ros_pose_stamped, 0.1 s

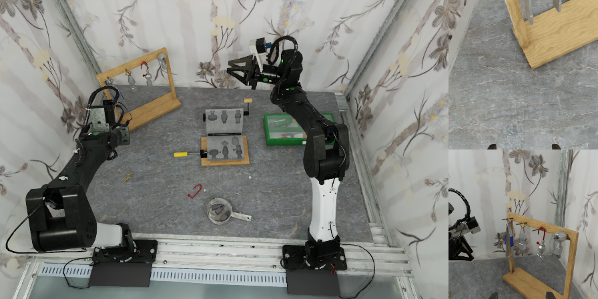R 508 -18 342, 13 99 9, 99 -13 0, 31. L 366 382 150, 63 25 -73, 23 -96 -13, 36. Camera -149 -6 903, 53 0 -85, 3 -100 1
right_pose: {position: {x: 0.5080, y: -0.0179, z: 0.3423}, orientation: {x: -0.507, y: -0.447, z: -0.555, w: 0.486}}
right_gripper: {position: 0.0311}
left_pose: {position: {x: 0.3655, y: 0.3816, z: 0.1500}, orientation: {x: -0.927, y: -0.086, z: -0.351, w: 0.103}}
left_gripper: {position: 0.0363}

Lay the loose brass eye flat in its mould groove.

right_pose: {position: {x: 0.5080, y: -0.0178, z: 0.3423}, orientation: {x: -0.507, y: -0.446, z: -0.554, w: 0.486}}
right_gripper: {position: 0.0303}
left_pose: {position: {x: 0.3285, y: 0.3719, z: 0.1245}, orientation: {x: -0.955, y: 0.035, z: -0.290, w: 0.054}}
left_gripper: {position: 0.0302}
